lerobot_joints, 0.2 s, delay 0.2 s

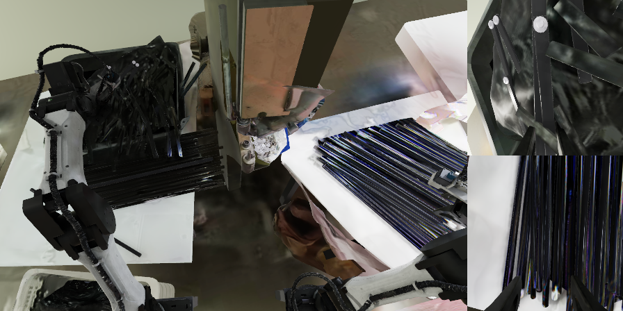R joints -66 116 108 -84 -20 -115, 205 -549 139, 29 18 -94, 73 -68 10, 50. L joints 16 128 123 -44 3 55, 571 377 179, 65 12 -75, -46 -73 -51, 20. Camera 54 12 798, 45 -3 -89, -7 -100 0
{"right_j1.pos": -66.1, "right_j2.pos": 116.1, "right_j3.pos": 107.6, "right_j4.pos": -84.5, "right_j5.pos": -20.1, "right_j6.pos": -114.6, "right_grip.pos": 53, "left_j1.pos": 15.6, "left_j2.pos": 127.8, "left_j3.pos": 123.3, "left_j4.pos": -44.4, "left_j5.pos": 3.0, "left_j6.pos": 54.6, "left_grip.pos": 21}

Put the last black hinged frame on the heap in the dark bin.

{"right_j1.pos": -66.1, "right_j2.pos": 116.1, "right_j3.pos": 107.6, "right_j4.pos": -84.5, "right_j5.pos": -20.1, "right_j6.pos": -114.6, "right_grip.pos": 53, "left_j1.pos": 15.7, "left_j2.pos": 128.2, "left_j3.pos": 123.3, "left_j4.pos": -42.0, "left_j5.pos": 2.8, "left_j6.pos": 54.8, "left_grip.pos": 0}
